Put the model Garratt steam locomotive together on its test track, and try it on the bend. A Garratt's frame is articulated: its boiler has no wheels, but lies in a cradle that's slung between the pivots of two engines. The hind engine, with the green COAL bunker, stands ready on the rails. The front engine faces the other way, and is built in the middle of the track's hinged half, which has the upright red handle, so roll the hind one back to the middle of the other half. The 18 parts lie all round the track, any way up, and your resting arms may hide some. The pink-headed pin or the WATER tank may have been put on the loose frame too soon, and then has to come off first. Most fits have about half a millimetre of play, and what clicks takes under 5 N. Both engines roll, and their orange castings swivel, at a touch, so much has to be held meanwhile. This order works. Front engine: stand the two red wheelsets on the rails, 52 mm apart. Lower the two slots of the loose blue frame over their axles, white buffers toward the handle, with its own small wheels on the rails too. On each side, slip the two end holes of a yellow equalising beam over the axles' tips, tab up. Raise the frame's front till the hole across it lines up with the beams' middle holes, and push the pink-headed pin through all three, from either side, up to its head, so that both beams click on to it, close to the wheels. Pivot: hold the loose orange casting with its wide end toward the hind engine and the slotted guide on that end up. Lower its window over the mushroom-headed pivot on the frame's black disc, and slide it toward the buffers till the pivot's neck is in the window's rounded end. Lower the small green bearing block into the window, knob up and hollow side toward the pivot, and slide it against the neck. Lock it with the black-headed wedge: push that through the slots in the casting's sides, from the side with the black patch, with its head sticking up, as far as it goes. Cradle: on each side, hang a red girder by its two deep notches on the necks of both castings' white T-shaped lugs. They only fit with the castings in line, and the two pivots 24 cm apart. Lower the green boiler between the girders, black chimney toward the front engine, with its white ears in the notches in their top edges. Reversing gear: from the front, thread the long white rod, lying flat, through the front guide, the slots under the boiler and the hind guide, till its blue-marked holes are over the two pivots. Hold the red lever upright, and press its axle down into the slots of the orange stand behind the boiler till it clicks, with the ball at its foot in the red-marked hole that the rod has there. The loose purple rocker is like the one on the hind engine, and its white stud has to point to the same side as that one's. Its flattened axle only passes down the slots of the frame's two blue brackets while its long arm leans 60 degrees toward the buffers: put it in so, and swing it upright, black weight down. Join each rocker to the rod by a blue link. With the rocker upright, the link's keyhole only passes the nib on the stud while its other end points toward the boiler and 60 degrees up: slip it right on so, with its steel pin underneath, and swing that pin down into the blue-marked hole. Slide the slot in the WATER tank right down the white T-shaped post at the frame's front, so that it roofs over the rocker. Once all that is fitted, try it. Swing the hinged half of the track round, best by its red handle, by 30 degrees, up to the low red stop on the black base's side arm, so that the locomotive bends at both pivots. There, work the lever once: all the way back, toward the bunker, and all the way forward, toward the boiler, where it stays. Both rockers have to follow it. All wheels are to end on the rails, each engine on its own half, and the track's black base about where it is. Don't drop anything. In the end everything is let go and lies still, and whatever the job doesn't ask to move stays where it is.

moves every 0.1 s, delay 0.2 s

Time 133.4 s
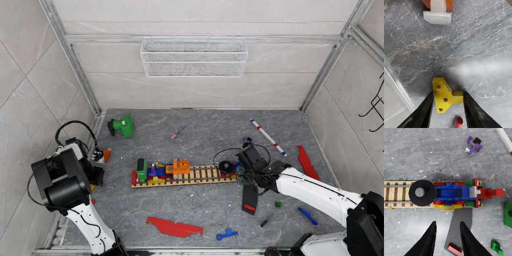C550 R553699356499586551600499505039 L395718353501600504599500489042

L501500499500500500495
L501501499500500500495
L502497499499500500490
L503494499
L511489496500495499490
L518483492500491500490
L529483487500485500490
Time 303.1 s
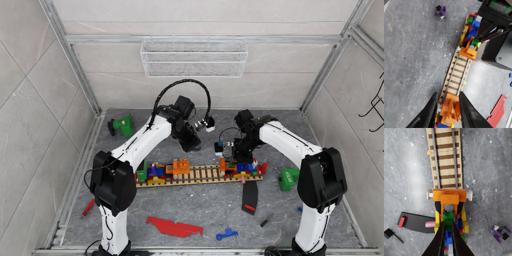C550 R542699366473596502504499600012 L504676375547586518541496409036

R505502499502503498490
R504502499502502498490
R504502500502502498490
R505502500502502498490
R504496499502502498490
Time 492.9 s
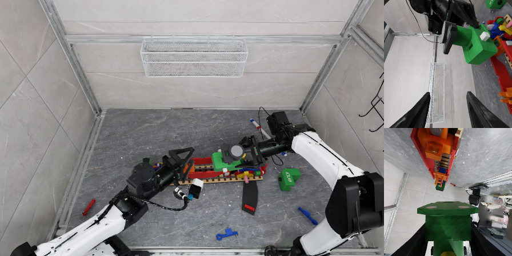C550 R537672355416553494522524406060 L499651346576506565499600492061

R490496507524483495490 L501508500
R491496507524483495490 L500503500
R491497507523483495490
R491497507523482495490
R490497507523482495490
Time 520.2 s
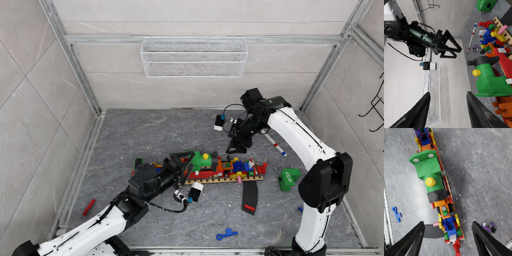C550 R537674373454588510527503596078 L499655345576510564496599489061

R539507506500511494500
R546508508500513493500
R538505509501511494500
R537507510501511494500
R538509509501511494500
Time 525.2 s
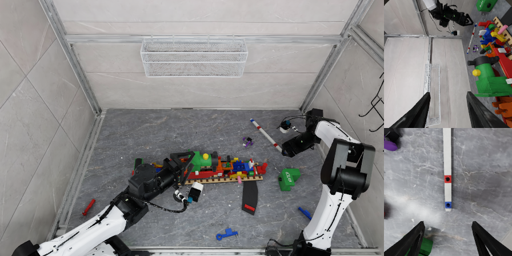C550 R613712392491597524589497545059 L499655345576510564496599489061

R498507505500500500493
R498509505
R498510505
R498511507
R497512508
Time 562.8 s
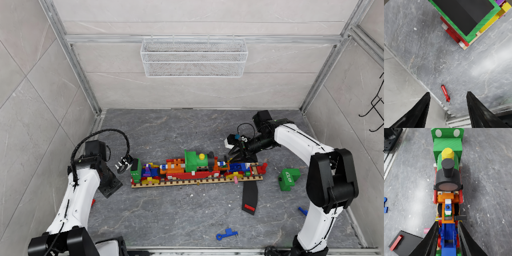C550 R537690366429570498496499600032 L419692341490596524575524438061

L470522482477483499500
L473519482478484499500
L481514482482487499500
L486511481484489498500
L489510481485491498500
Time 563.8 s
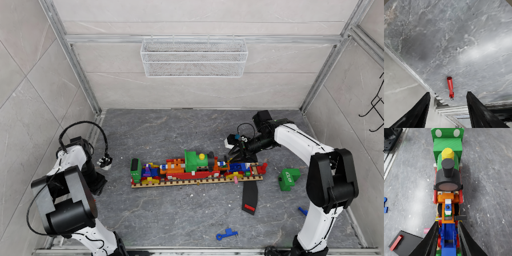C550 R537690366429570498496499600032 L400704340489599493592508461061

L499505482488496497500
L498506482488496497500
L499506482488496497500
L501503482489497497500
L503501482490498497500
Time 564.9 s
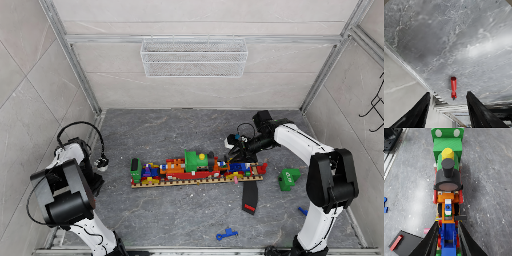C550 R537690366429570498496499600032 L397706338489598486594505465061

L504500490495500498500
L503499494
L501500497
hold
hold
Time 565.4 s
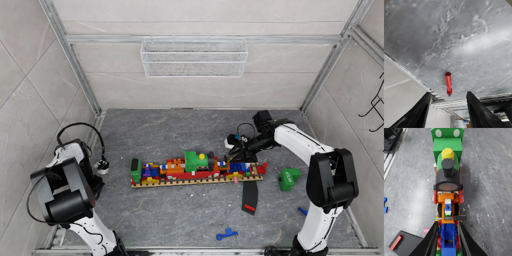C550 R537690366429570498496499600032 L399706335492598480594501466061

hold
hold
L500500502498499501470
L501500503496498502470
L501500503493497503484
L502499502490496504500
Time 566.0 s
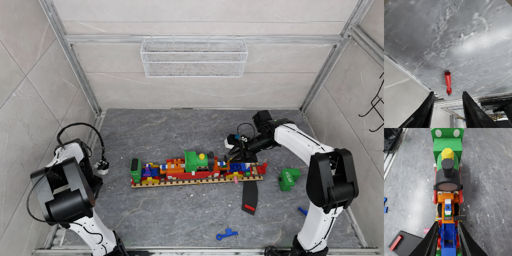C550 R537690366429570498496499600032 L398706336492597478594500467032

L503499501490496504500
L504498499490496503500
L504498496493497502500
L504497495495498502500
L504498496497500501500
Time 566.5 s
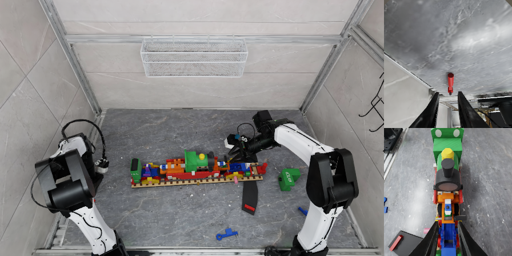C550 R537690366429570498496499600032 L398707338490594468596501472032

L504498497
L504499498
L504499498
L503499499
L502499499
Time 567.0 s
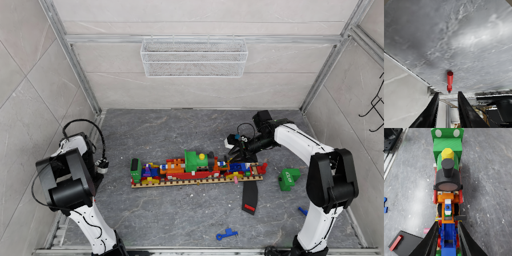C550 R537690366429570498496499600032 L398706337489593466596501472032

hold
hold
hold
hold
L499503501
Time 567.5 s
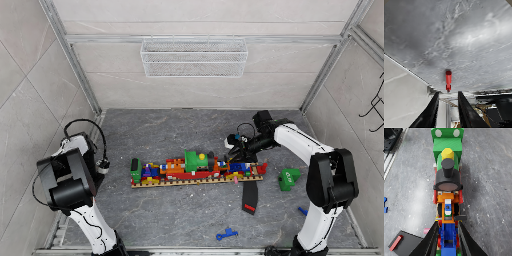C550 R537690366429570498496499600032 L399706337489593465596501472032

L497506501501500500500
L496513499
L495520497
L496520495501501500500
L497520494
L495518495
L495516496
L495515496
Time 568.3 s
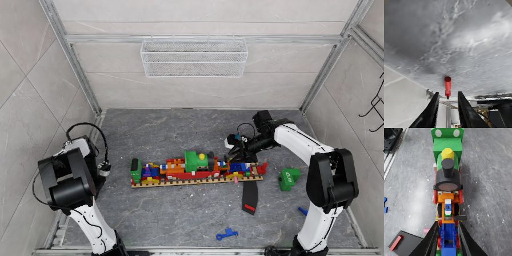C550 R537690366429570498496499600032 L399711335488593466596501471032

L495514495
L496515494
L496513495499500499500
L497511495
L498509494498500499500
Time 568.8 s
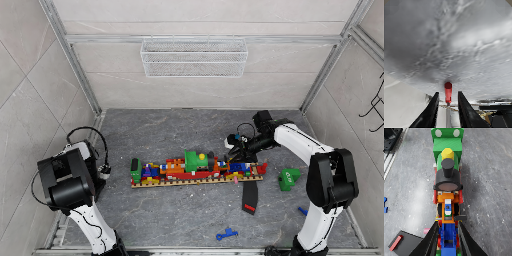C550 R537690366429570498496499600032 L398714334488593466596502471032

L498507494
L498506494
L499506494
L499506495
L499506495
L499506495
L499505496
L499504498
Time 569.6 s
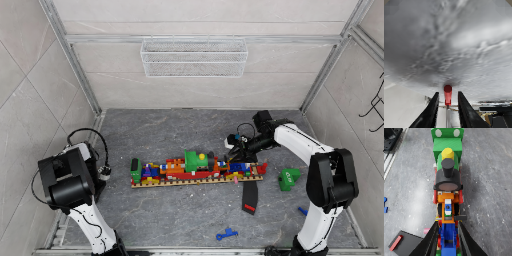C550 R537690366429570498496499600032 L398716333489593465596501471032

L499502500
hold
L500500500501500500477
L500500500500500500477
L501500500500500500489
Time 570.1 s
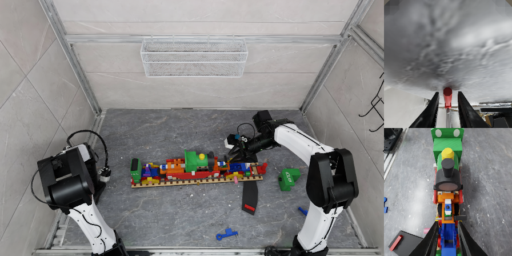C550 R537690366429570498496499600032 L398717333489593465596501471020

hold
hold
hold
L500497501500500500490
L500495501
L501489501
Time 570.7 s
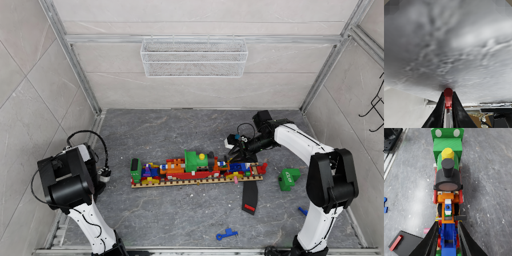C550 R537690366429570498496499600032 L398717333489593465596501471012

L501483500
L505472503503499499490
L509463507507499499490
L521453512515498499490
L531449515520496497490
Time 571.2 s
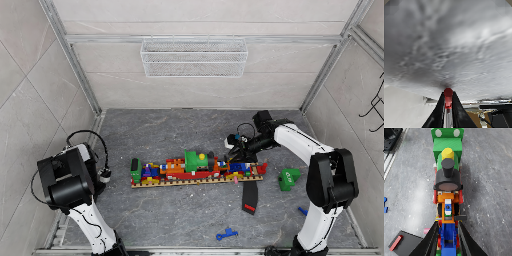C550 R537690366429570498496499600032 L398714332490593464596499471012

L538453516522496496490
L541462513521495494490
L544468511521494493490
L547470512523494492490
L549468515525493492490
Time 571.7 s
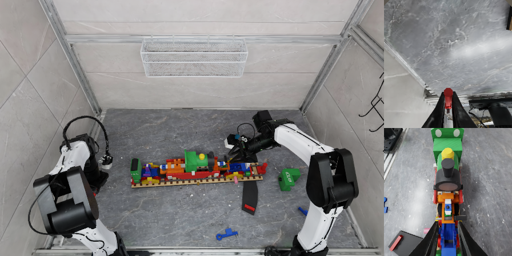C550 R537690366429570498496499600032 L409697337491599489596506474012

L549467518527493492490
L548468520528492492490
L547470522529492492490
L545470524529491492490
L544470526530491492490
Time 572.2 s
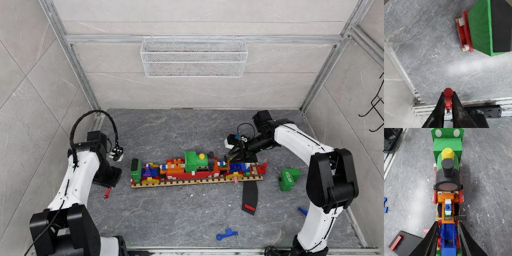C550 R537690366429570498496499600032 L427687339496598517598507479012

L532475524524492493490
L530475524525492493490
L532473526527492493490
L527475523524493494490
L530470525527493493490
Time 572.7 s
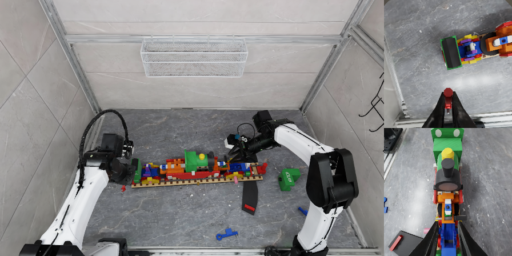C550 R537690366429570498496499600032 L441682342500592540599506486012

L531468528529491493490
L526472525525493494490
L530468527528492493490
L531464529530490492490
L526467525527492492490
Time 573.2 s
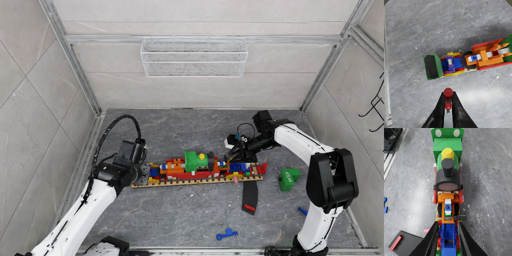C550 R537690366429570498496499600032 L452678346501582557599506490012

L529464526529492490490
L530461528532490490490
L537461526534491490490
L538460526533492488490
L535461528534490487490
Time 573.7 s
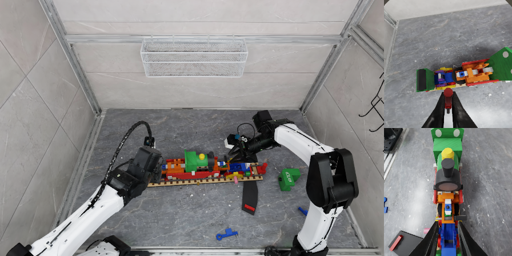C550 R537690366429570498496499600032 L465675350501566575600507493012

L535462527534490487490
L529464523529491487490
L525466520527492486490
L521467518525492486490
L521472515523494487490
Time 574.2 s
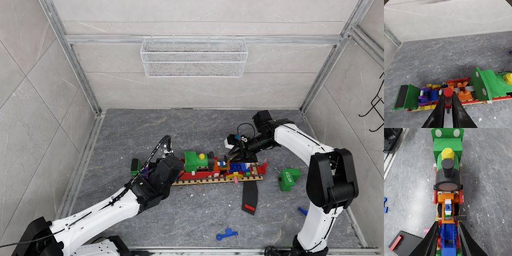C550 R537690366429570498496499600032 L476673356498544590600506500012

L518474512520495488490
L513475510517496489490
L510477507515497489490
L509481506513498490490
L509484505511498491490
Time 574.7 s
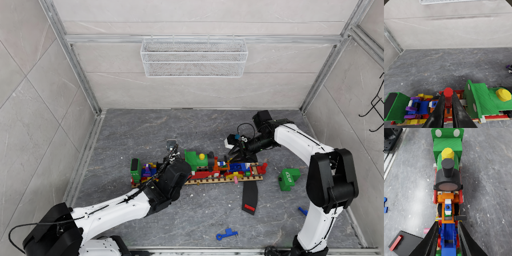C550 R537690366429570498496499600032 L481674359495531595600501504012

L510484504510499492490
L509484504510500491490
L508486503509500492490
L507485502508500492490
L507483502507500493490
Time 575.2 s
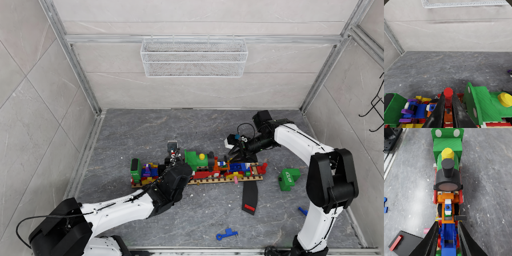C550 R537690366429570498496499600032 L482676360494527596600500506012

L506481502507500493490
L506481502507500493490
L506482502507500493490
L506482502507500493490
L505483502506500494490
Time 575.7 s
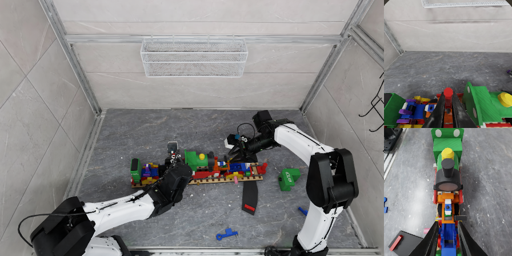C550 R537690366429570498496499600032 L482676360494526596600499506012

L503487501504500495490
L502490501503500497490
L501493501502500498490
L501494500
L500496500
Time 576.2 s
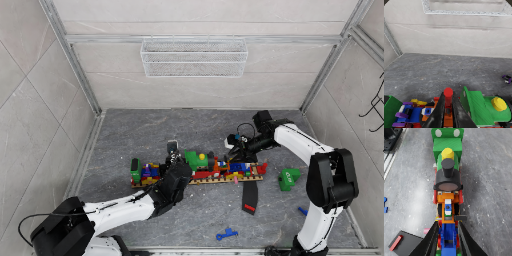C550 R537690366429570498496499600032 L484673360495522597600495506012

L500497500
L500497500
hold
hold
hold
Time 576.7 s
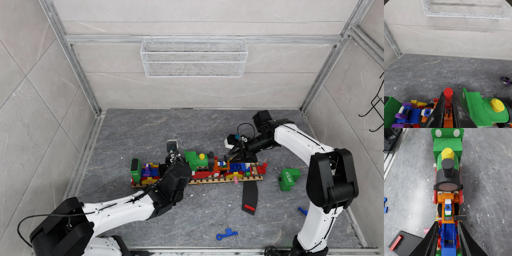C550 R537690366429570498496499600032 L484672360495521598600494506012

hold
L501502500
L502505500
L502508500
L502511500
L502513500
L501517499
L500520498
L499519498498500502490
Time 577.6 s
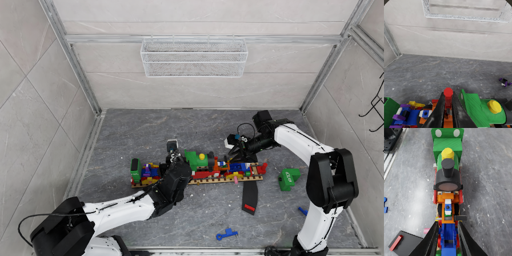C550 R537690366429570498496499600032 L485672361496520598600492506012

L499516499498500502490
L499514499
L499513499
L499514499498500502490
L499514499498500502490
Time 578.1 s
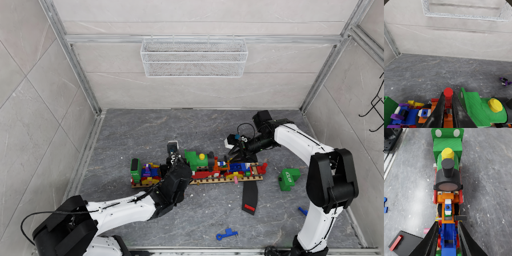C550 R537690366429570498496499600032 L485673360496520598600492505012

L499512499498500502490
L499507499
hold
hold
hold
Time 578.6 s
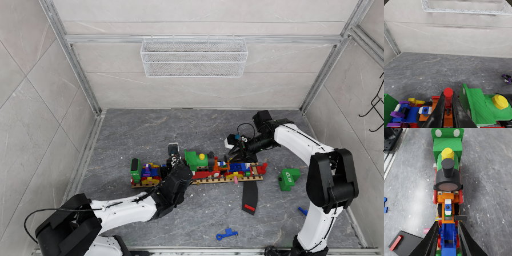C550 R537690366429570498496499600032 L484676360496521598600494506012

hold
L501503500500499499490
L501506501
L501509501
L500508500499498499490
L500507500
L500510501
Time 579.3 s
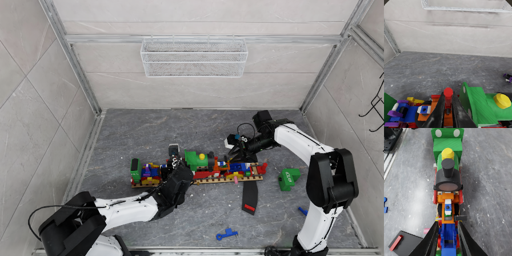C550 R537690366429570498496499600032 L485678360495521598600494507012

L500513500498501501490
L500515500497502502490
L500518499496502504490
L500521498494502505490
L500523498493503506490
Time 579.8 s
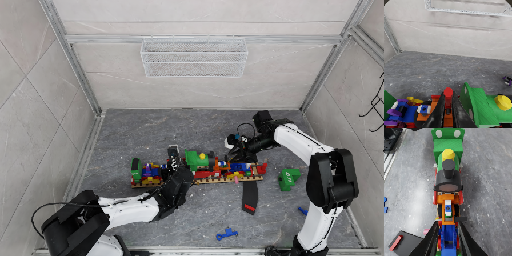C550 R537690366429570498496499600032 L485678360494519598599491508012

L498526497492503508490
L497529496491503509490
L497531495490503510490
L496534494489503511490
L495531494489503511490
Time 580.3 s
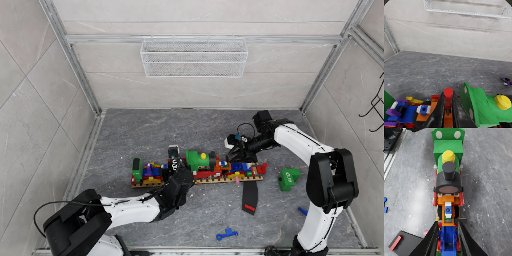C550 R537690366429570498496499600032 L485680360495520598599491507012

L494527494490503510490
L494527494490503510490
L494530493489503511490
L493533493488503512490
L492536492488502513490
L491537492487502513490
L491537492487503513490
L492537492487503513490
L492536492487503514490
L491536492488502514490
L491536492488502514490
L491536492487503513490
L492536492487503513490
L492536492487503513490
L492532493489502512490
L493527494491502510490
L495522496493502508490
L497518497494502506490
L497514498495501505490
L498511499496501504490
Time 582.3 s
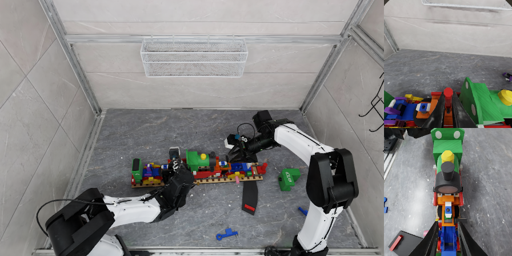C550 R537690366429570498496499600032 L485682360496521598599492506012

L499506500498501502490
L500501501499501501490
L500502501
L500502501
L500502501
L500502501
L500502501
L500502501
L500502501
L500502501
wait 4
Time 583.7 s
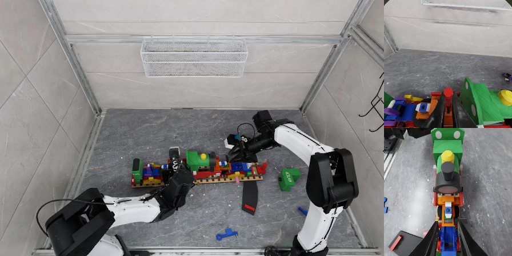C550 R537690366429570498496499600032 L485682360496521598600492506012

hold
L500501500500500501519
L501501500500500501519
L500501500500500500516
hold
L500498500
L499498500
